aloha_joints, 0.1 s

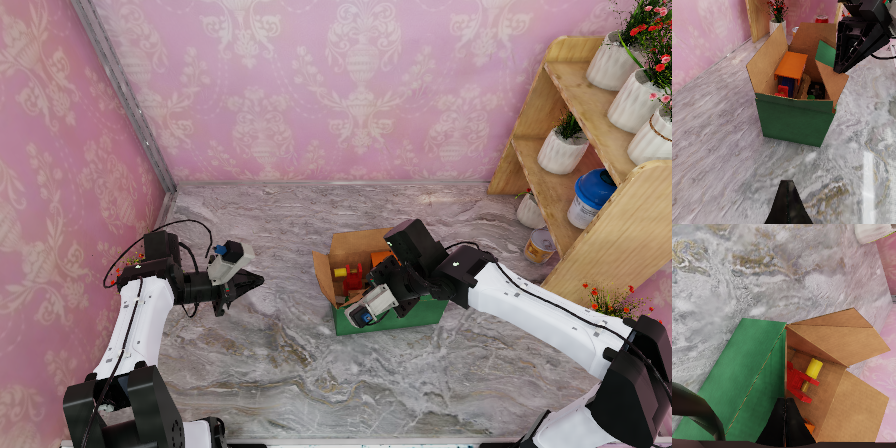R joints 44 89 74 -39 -13 -87, 273 5 180, 25 55 -80, 63 53 56, 2. L joints 15 77 57 -53 64 72, 288 225 204, 35 -84 -41, -92 -38 1, 0. Camera -117 69 891, 62 0 -78, 0 -100 0
[0.262, 1.352, 1.003, -0.923, 1.125, 1.251, 0.00, 0.761, 1.558, 1.299, -0.678, -0.226, -1.522, 0.02]

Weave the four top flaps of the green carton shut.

[0.262, 1.352, 1.003, -0.923, 1.125, 1.251, 0.00, 0.724, 1.652, 1.347, -0.772, -0.352, -1.590, 0.00]
